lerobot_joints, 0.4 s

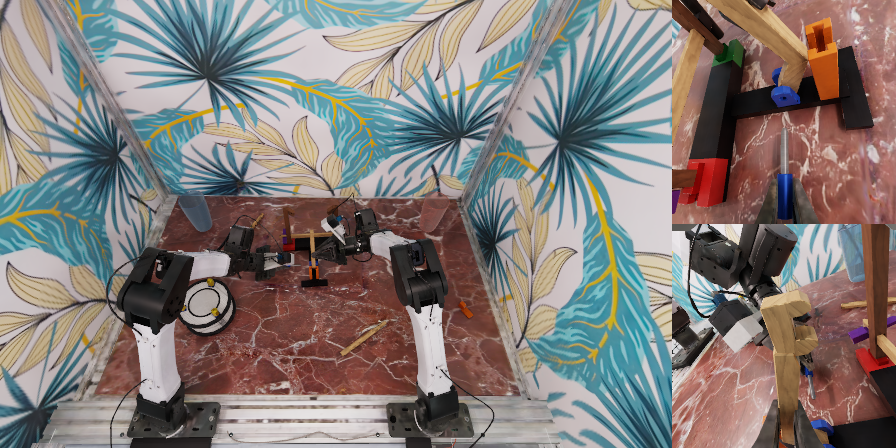R joints 15 135 92 -13 -78 -33, 427 -16 98, -15 97 -17, 92 7 -38, 11. L joints -15 118 65 1 38 68, 422 84 35, 30 -72 -63, -93 -6 -37, 10. Camera -110 -60 911, 63 -2 -78, 0 -100 2
{"right_j1.pos": 15.2, "right_j2.pos": 135.1, "right_j3.pos": 91.9, "right_j4.pos": -12.6, "right_j5.pos": -77.6, "right_j6.pos": -33.5, "right_grip.pos": 12, "left_j1.pos": -15.2, "left_j2.pos": 118.5, "left_j3.pos": 64.9, "left_j4.pos": 1.3, "left_j5.pos": 38.2, "left_j6.pos": 67.7, "left_grip.pos": 11}

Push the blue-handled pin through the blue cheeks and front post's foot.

{"right_j1.pos": 15.2, "right_j2.pos": 134.9, "right_j3.pos": 92.2, "right_j4.pos": -12.4, "right_j5.pos": -77.4, "right_j6.pos": -33.8, "right_grip.pos": 0, "left_j1.pos": -15.2, "left_j2.pos": 118.5, "left_j3.pos": 64.9, "left_j4.pos": 1.3, "left_j5.pos": 38.2, "left_j6.pos": 67.7, "left_grip.pos": 0}
